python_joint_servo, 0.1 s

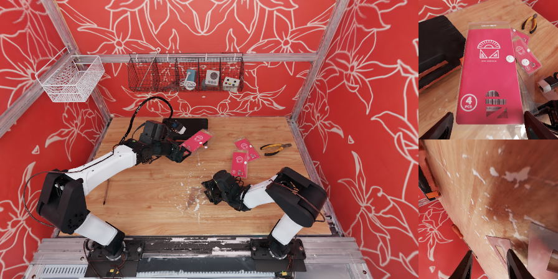R joints 48 91 26 26 -2 105, 242 -32 34, 51 61 -61, -60 -27 -76, 41. L joints -28 86 64 -21 16 3, 346 66 181, 49 -57 -66, -66 -74 15, 80. Camera -197 -51 848, 67 0 -74, -1 -100 0
right.servo_j([0.831, 1.584, 0.446, 0.462, -0.041, 1.828])
right.gripper.move(0.041)
left.servo_j([-0.490, 1.496, 1.113, -0.375, 0.275, 0.057])
left.gripper.move(0.080)

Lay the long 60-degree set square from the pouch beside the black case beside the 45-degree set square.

right.servo_j([0.834, 1.489, 0.396, 0.413, -0.041, 1.828])
right.gripper.move(0.042)
left.gripper.move(0.039)
